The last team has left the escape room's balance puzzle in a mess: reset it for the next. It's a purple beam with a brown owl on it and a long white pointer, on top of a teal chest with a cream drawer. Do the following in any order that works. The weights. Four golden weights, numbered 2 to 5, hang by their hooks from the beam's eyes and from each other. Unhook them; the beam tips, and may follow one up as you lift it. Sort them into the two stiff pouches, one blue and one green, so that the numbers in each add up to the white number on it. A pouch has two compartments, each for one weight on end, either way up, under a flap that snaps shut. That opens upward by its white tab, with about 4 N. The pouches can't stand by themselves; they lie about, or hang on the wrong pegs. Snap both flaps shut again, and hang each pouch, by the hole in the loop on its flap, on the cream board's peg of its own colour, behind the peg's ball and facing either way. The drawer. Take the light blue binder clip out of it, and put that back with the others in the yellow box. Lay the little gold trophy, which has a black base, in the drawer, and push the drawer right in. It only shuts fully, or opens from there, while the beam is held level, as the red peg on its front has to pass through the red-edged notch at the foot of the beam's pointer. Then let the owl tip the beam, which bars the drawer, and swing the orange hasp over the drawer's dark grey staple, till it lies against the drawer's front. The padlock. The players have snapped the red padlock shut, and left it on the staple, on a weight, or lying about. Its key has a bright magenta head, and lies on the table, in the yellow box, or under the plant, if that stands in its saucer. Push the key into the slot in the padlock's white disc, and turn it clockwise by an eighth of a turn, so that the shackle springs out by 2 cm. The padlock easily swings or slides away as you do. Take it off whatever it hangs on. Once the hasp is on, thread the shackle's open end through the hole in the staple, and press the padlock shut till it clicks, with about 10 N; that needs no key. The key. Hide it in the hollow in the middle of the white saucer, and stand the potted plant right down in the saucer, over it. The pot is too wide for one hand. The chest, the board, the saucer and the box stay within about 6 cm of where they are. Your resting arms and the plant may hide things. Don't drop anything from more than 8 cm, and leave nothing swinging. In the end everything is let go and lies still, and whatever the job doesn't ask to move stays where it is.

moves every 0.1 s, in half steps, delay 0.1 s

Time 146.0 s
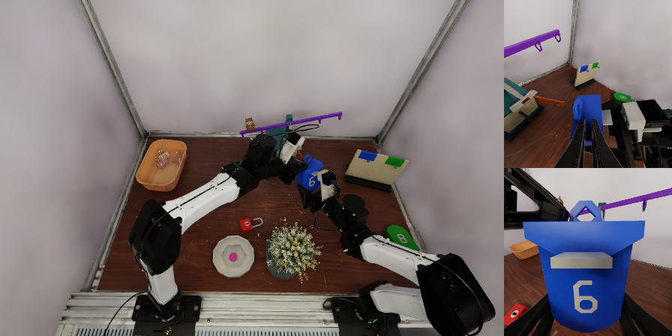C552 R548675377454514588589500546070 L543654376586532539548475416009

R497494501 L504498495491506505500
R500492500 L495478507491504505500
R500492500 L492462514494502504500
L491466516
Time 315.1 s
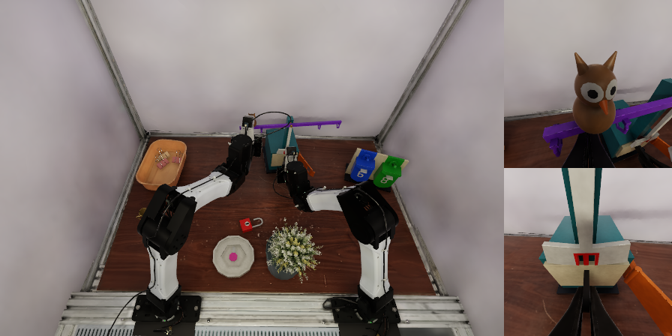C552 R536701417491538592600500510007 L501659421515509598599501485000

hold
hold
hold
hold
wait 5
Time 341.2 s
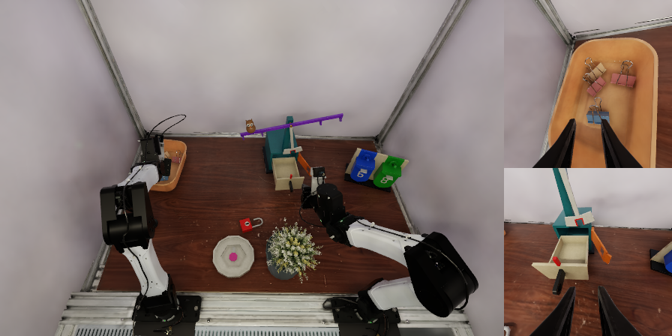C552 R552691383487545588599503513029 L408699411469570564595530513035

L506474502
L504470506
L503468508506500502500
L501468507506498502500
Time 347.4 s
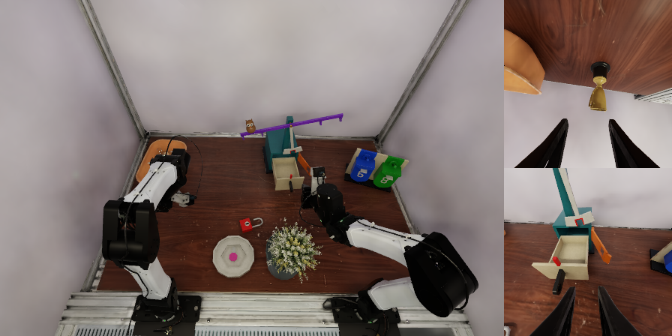C552 R552691383487545588599503513029 L416693362439579502510510401056

L502518468479502498500
L500516472481502499500
L501510481487502499500
L499504491494502500500
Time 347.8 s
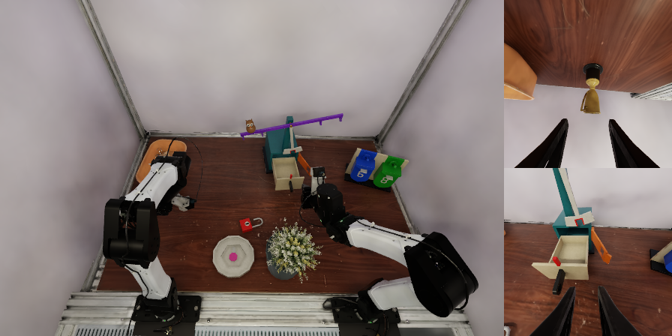C552 R552691383487545588599503513029 L416695359439579497509503401056

hold
hold
hold
L487514499
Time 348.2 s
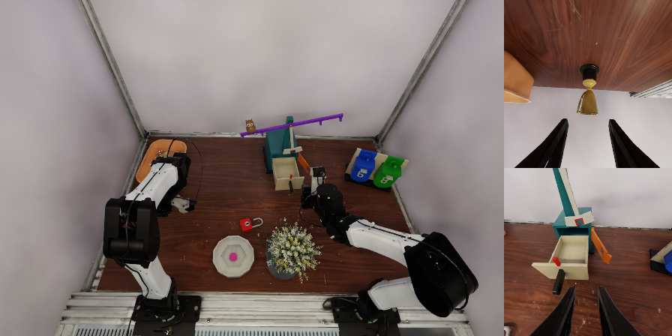C552 R552691383487545588599503513029 L416695358439579496509501400056

L475528497
L466540499
L461540506506498500500
L458540513510498502500
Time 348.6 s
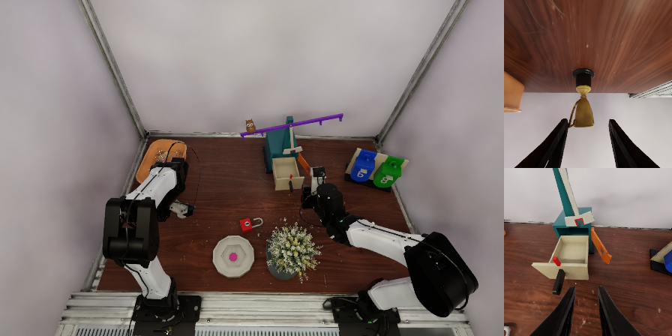C552 R552691383487545588599503513029 L413700355440579493508497400056

L458540518512500503500
L469526518510500502500
L478512522510500502500
L487500523509500504500
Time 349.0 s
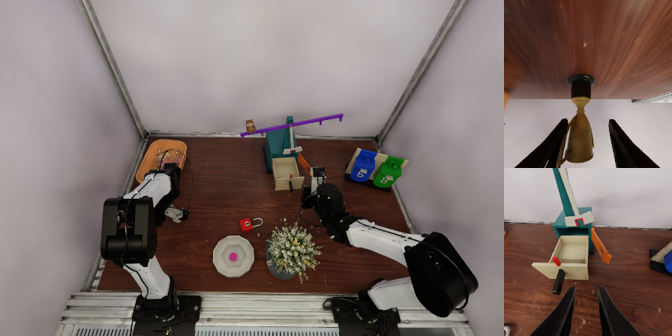C552 R552691383487545588599503513029 L409707355440580493508498400056

L489498517509500504500
L490496513507498503500
L489496511507498503495
L491496507506498502495
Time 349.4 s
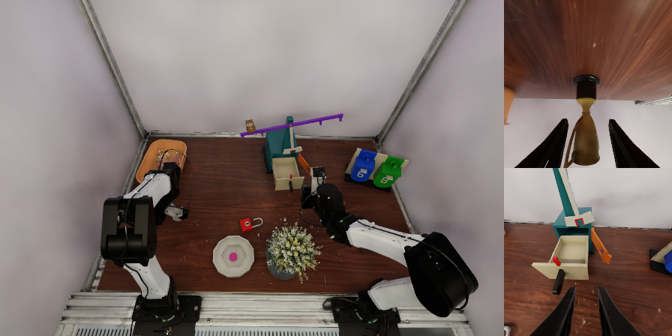C552 R552691383487545588599503513029 L408707356440580495508499400055

L493496506503498503490
L497496503501500503490
L497496501501500503490
L499498502502500501490
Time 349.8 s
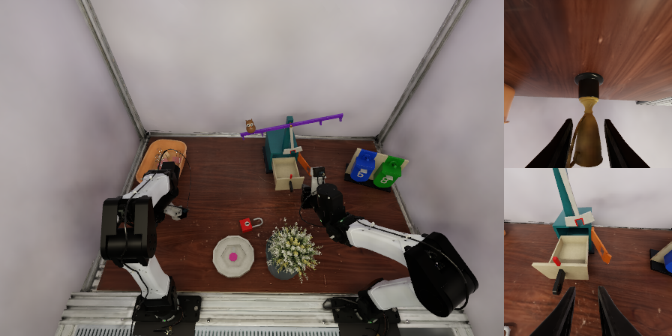C552 R552691383487545588599503513029 L407707357440580496508501400042

L499498502502500501490
L500498500500500500490
L500498500500500500490
L500500500500500500490
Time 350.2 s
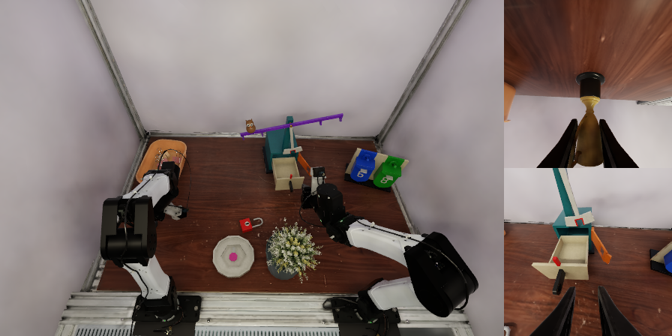C552 R552691383487545588599503513029 L407706357439579496508502400029

L500500500500500500490
L500500500500500500495
L500500500500500500495
L502482501500500500495
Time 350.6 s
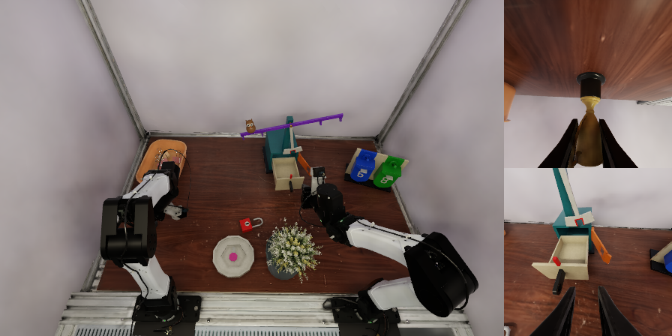C552 R552691383487545588599503513029 L407706357439579496508502400029

L504464501500500500505
L504444501
L505432504
L504446500
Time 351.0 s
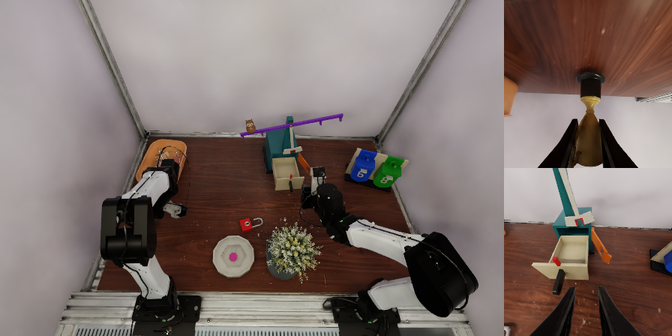C552 R552691383487545588599503513029 L407703358439579496508501400029

L505464493
L504480491
L505486493
L503486497
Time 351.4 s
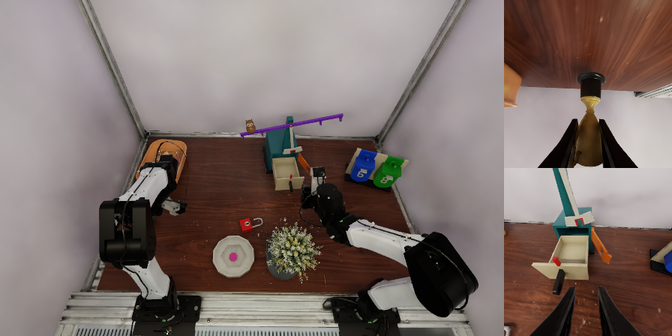C552 R552691383487545588599503513029 L407699358439579495508500400029

L504486500
L502486501
L501490503
L503494503
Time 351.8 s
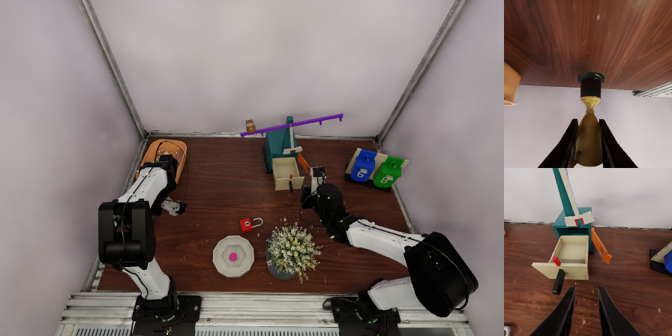C552 R552691383487545588599503513029 L407698357439579495509500400029

hold
hold
hold
hold
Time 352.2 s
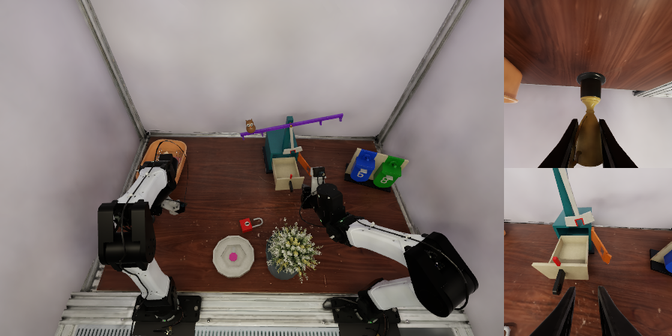C552 R552691383487545588599503513029 L408697357439579495509501400029

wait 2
L502486490503488499500
L504472478507476499500
L534468485511468489500
L563474493514466480500
L560488496511474478500
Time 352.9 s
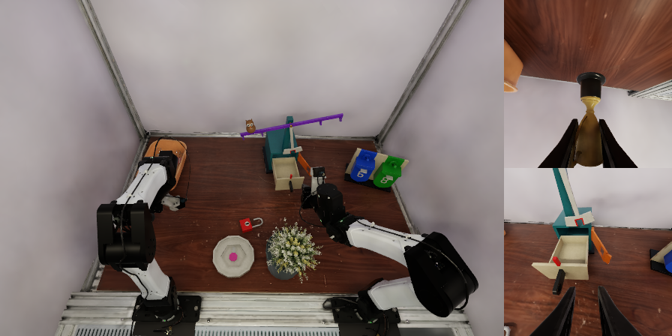C552 R552691383487545588599503513029 L411691358441581495520509402029

L568500497510472476500
L574508497507468471500
L566508503506474474500
L574510508507472471500
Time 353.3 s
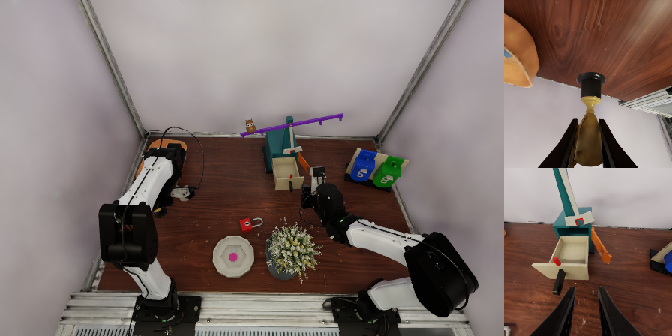C552 R552691383487545588599503513029 L420688360450587497530514406029

L579510506508470469500
L569510506506474474500
L576510509509472471500
L580508510508470469500
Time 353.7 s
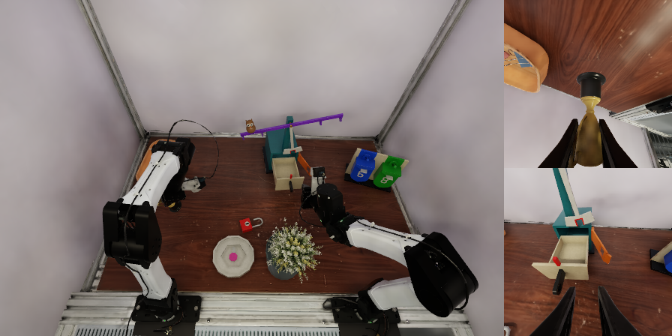C552 R552691383487545588599503513029 L431687362461592500542517411028

L568510512507474473500
L576508515509472471500
L580508517510470470500
L569510515506474474500
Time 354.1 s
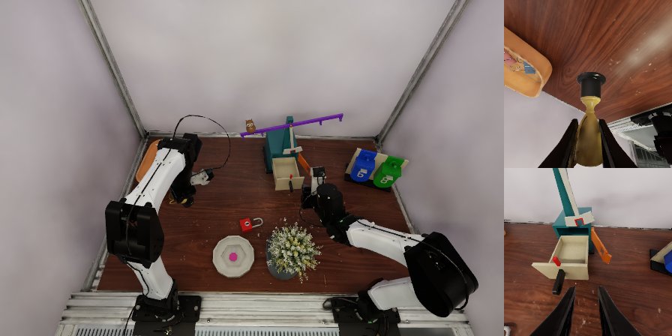C552 R552691383487545588599503513029 L441685364473596504554519418028

L576508520509472471500
L582506522510470470500
L571508522510474474500
L579506529514474471500
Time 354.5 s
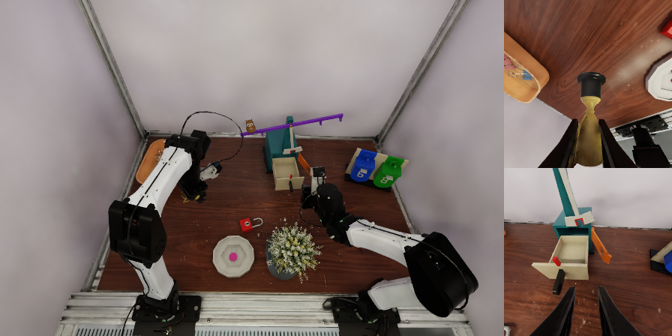C552 R552691383487545588599503513029 L452683366483598507565517426028

L584506533515470467500
L574504531514476471500
L580500536516474470500
L586498539520470467500
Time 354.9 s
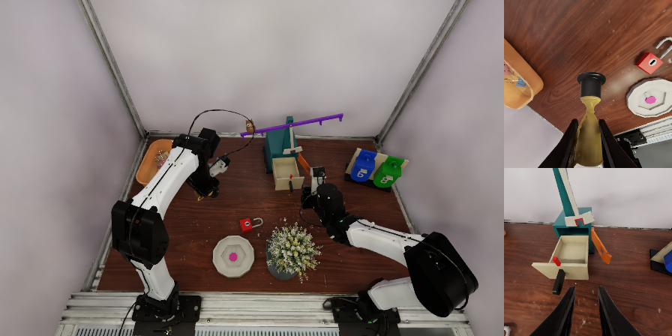C552 R552691383487545588599503513029 L463682369495599514576513436028

L576498537517474472500
L581496539519474469500
L585492540520470467500
L575492539518476471500
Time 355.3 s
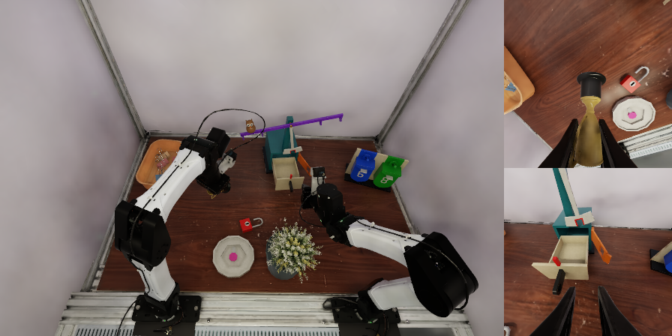C552 R552691383487545588599503513029 L472681371502598520583509446028

L583490541521474468500
L586486543522472466500
L575490539521476470500
L580488538521474468500
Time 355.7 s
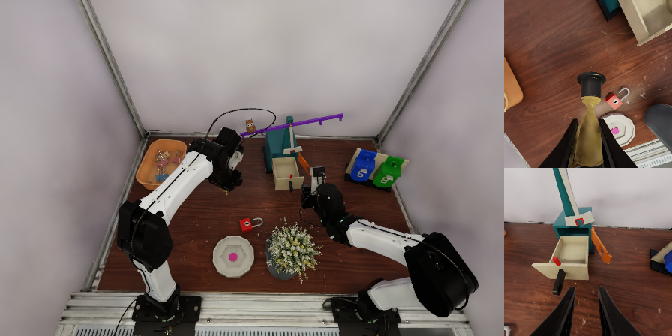C552 R552691383487545588599503513029 L483679375511595529590503456028

L584488542522470466500
L571492537520476471500
L577494539519474469500
L579498544519470469500
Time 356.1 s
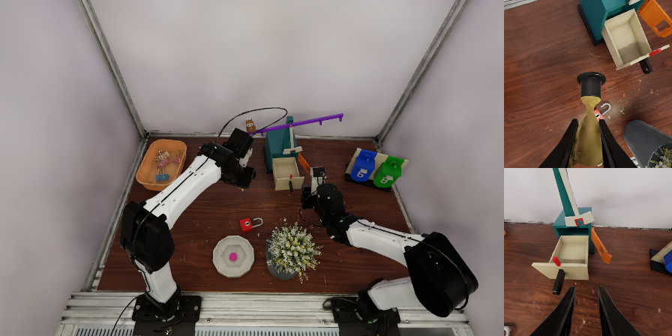C552 R552691383487545588599503513029 L495676377520590539594494466028

L569502543516474472500
L577512546514472469500
L581522552511470468500
L571524548507474471500
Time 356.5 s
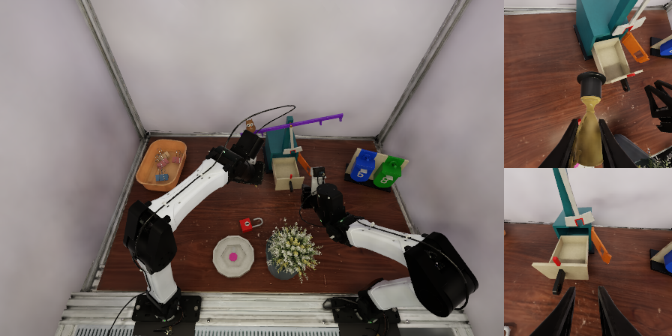C552 R552691383487545588599503513029 L505674380527584547596483477028

L574528547506476470500
L569522549504476469500
L570518547506478468500
L558512543506482474500
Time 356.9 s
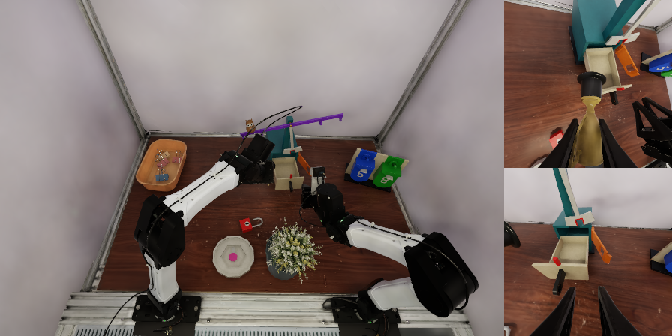C552 R552691383487545588599503513029 L516679384531581550595470490028

L553504540508486475500
L547500538507488477500
L545500537508490480500
L543504532507492481500
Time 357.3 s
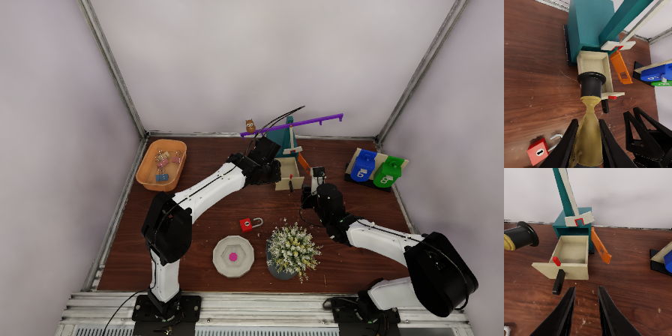C552 R552691383487545588599503513029 L520680387534578552593463495028

L539504531507492483500
L536504529506494485500
L536506529506494485500
L536506529506494485500
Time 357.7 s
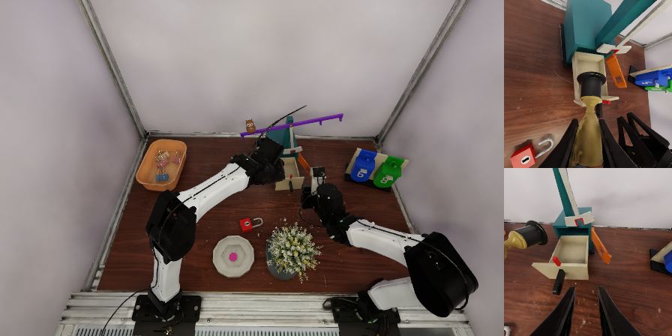C552 R552691383487545588599503513029 L523680388536577553591458499028

L531506525507496488500
L527502524508498490500
L521500523507500492500
L519502523507500494500
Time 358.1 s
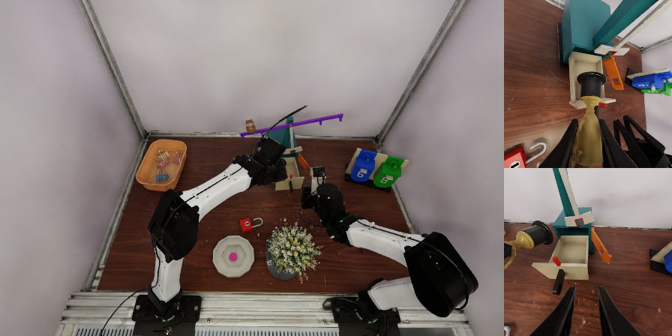C552 R552691383487545588599503513029 L525680389537576554589455501028

L517502522507500494500
L515504521507500494500
L512504518506500496500
L510502513
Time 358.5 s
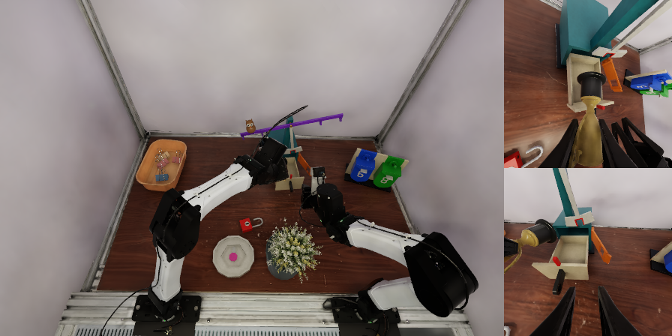C552 R552691383487545588599503513029 L527681391539574555589454500028

L505498509
L500498504
hold
hold
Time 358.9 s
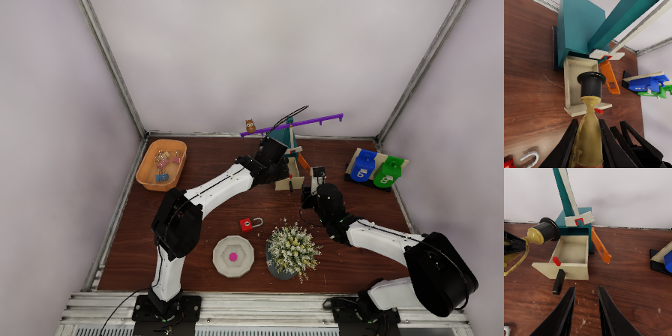C552 R552691383487545588599503513029 L528681392540573556588452500028

hold
hold
L494508510499492508500
L490514520496482516500
L486524531495472524500
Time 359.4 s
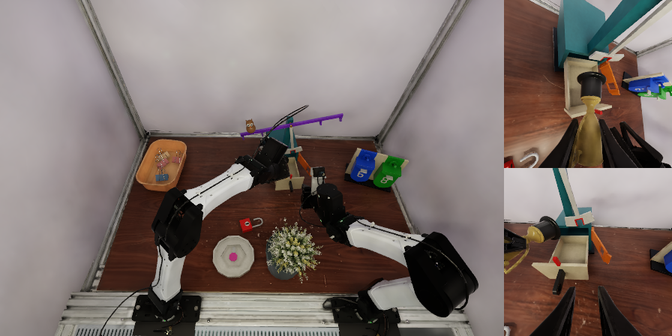C552 R552691383487545588599503513029 L528680393538573557588453501028

L481536531490466530500
L475544525488464536500
L468546522485460537500
L469546513485468533500
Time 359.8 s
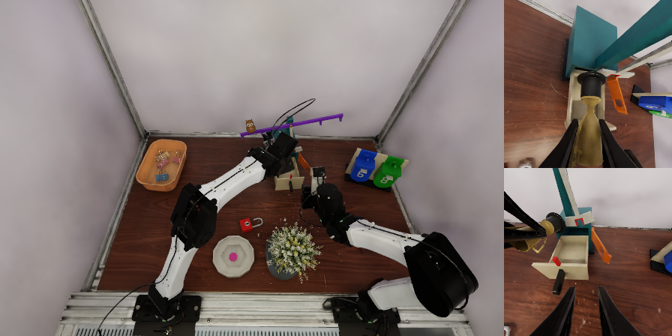C552 R552691383487545588599503513029 L529683401521576561592463514028

L472544506485476526500
L484542496485494516500
L499538493485506505500
L511532494484516496500
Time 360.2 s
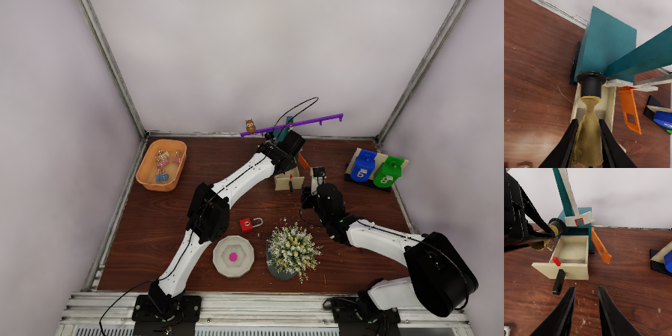C552 R552691383487545588599503513029 L528687404509580560593471524028

L523532496484522491500
L520528499488518493500
L518526503490518492500
L519520507491518490500
